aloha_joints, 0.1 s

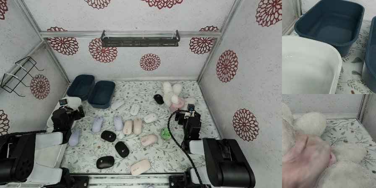R joints -4 86 13 55 7 -2, 361 -346 123, 95 -18 -24, -17 -98 7, 91. L joints 7 88 24 43 -7 -4, 392 366 116, 91 21 -36, 24 -97 4, 91. Camera -59 -62 796, 64 0 -77, -1 -100 0
[0.120, 1.540, 0.422, 0.744, -0.121, -0.077, 1.00, -0.062, 1.492, 0.234, 0.955, 0.121, -0.030, 1.00]

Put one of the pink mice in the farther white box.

[0.108, 1.462, 0.427, 0.650, -0.120, -0.080, 0.91, -0.062, 1.492, 0.234, 0.955, 0.121, -0.030, 1.00]
